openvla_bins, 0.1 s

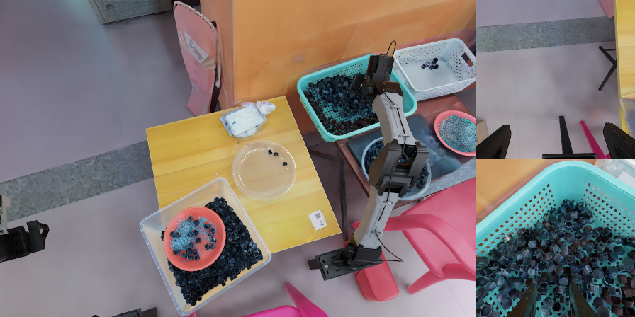R 457 -263 1026, 23 -29 93, 91 40 -10, 33. L -515 183 675, -12 -5 99, 97 -23 10, 92. Camera 966, 0 -39 -92

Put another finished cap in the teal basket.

119 134 123 126 129 134 94 128 128 128 128 128 128 255
